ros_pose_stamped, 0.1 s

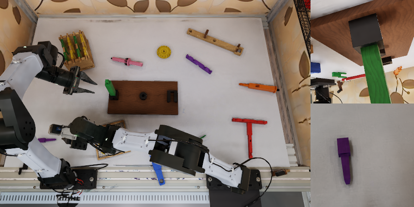R 158 320 61, 10 87 -48, 99 -9 4, 28. L 323 218 124, -6 -74 -67, 95 -24 19, 31. Camera 7 -18 856, 33 0 -94, 0 -100 0
right_pose: {position: {x: 0.1583, y: 0.3201, z: 0.0613}, orientation: {x: -0.631, y: -0.587, z: -0.387, w: 0.328}}
right_gripper: {position: 0.0283}
left_pose: {position: {x: 0.3231, y: 0.2179, z: 0.1239}, orientation: {x: 0.743, y: 0.530, z: -0.263, w: 0.312}}
left_gripper: {position: 0.0308}

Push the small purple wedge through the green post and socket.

right_pose: {position: {x: 0.1561, y: 0.3310, z: 0.0543}, orientation: {x: -0.609, y: -0.616, z: -0.358, w: 0.348}}
right_gripper: {position: 0.0282}
left_pose: {position: {x: 0.3188, y: 0.2194, z: 0.1374}, orientation: {x: 0.782, y: 0.495, z: -0.224, w: 0.307}}
left_gripper: {position: 0.0305}
